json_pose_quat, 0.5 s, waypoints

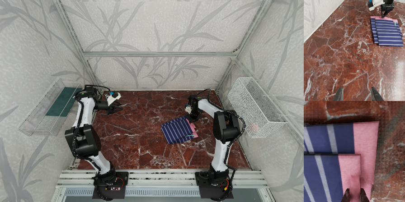R 371 -241 35, -3 0 -100, 29 -96 -1, 11. L 370 263 240, 32 -77 -55, -92 -40 2, 35. Camera -114 49 887, 63 1 -77, 1 -100 -1
{"right": {"position": [0.371, -0.241, 0.035], "rotation": [0.001, -0.989, -0.145, 0.014], "gripper": 0.011}, "left": {"position": [0.370, 0.263, 0.240], "rotation": [0.267, 0.740, -0.478, 0.391], "gripper": 0.035}}

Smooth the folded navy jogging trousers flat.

{"right": {"position": [0.372, -0.241, 0.036], "gripper": 0.025}, "left": {"rotation": [0.267, 0.739, -0.479, 0.392], "gripper": 0.036}}
